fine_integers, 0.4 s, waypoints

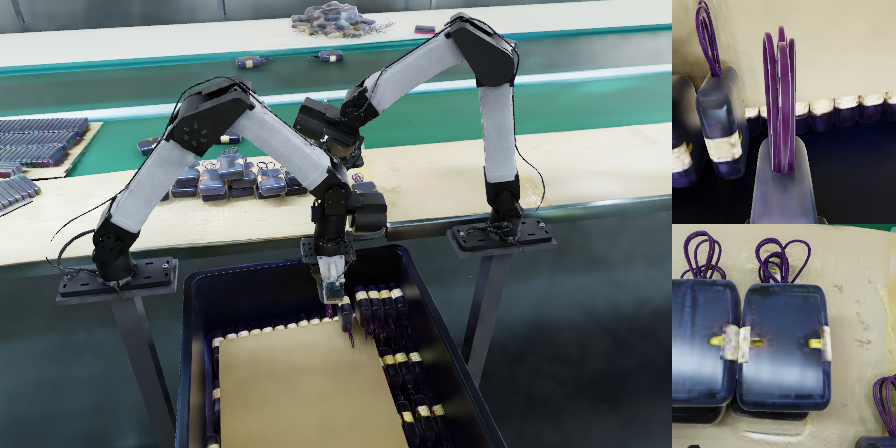R 225 -55 82, 66 7 -74, 12 -99 2, 74. L -5 -9 -50, 12 5 -99, 4 100 5, 25. Camera -813 116 697, 79 -14 -60, -18 -98 0
22461,-5471,8230,-29039,-1783,-11139,7450,-502,-902,-4978,615,30204,764,2489

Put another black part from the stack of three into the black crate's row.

23120,-5586,8546,-28801,-1453,-11708,7390,-1254,-2178,-10664,82,30886,234,1432
